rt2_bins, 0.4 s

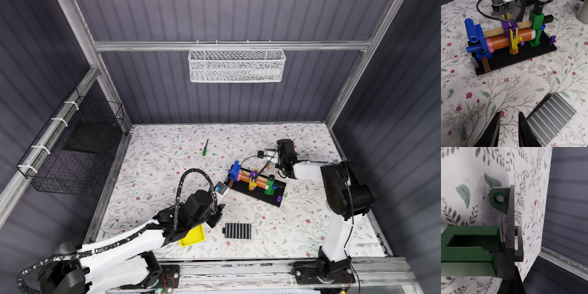R 490 -247 62, 78 -19 -60, 59 -11 80, 4. L 207 56 134, 55 -56 -61, -72 -70 -1, 21. Camera -123 62 872, 63 -1 -78, -2 -100 0

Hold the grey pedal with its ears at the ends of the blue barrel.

0 128 127 128 128 128 128 255 128 128 128 128 128 128 199
